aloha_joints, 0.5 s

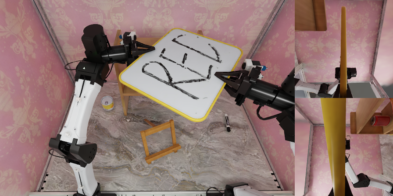R joints 9 67 106 -42 -45 87, 244 -146 546, 58 81 -4, -1 -4 -100, 6. L joints -15 108 136 -24 66 -95, 374 47 546, 15 -99 4, 0 4 100, 9. Camera -113 62 882, 63 0 -77, 0 -100 0
[-0.259, 1.887, 2.374, -0.411, 1.160, -1.652, 0.10, 0.152, 1.167, 1.849, -0.727, -0.794, 1.513, 0.07]

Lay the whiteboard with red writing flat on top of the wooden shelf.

[-0.258, 1.886, 2.369, -0.398, 1.162, -1.653, 0.55, 0.151, 1.165, 1.845, -0.723, -0.794, 1.515, 0.00]
